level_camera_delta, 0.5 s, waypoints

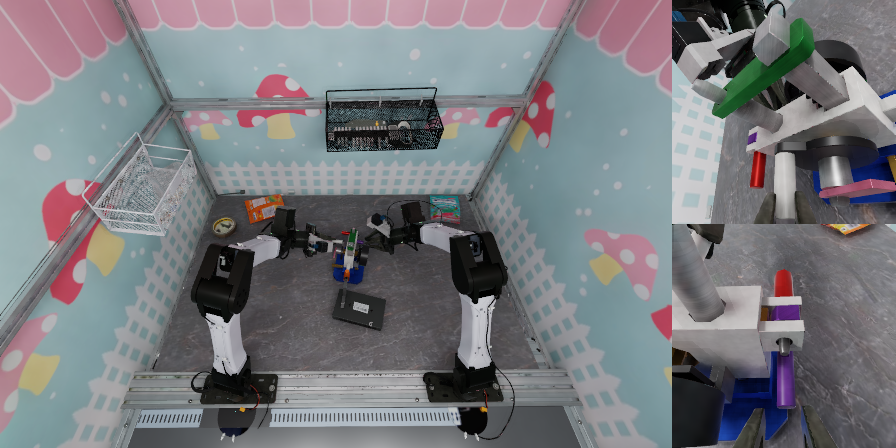R 116 806 571, -87 48 13, 17 4 98, 24. L -11 757 539, 91 36 20, -12 70 -70, 12. Camera 876, 0 78 63, 100 0 0

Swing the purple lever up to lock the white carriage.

R500501505502502499499 L500500500500500500488
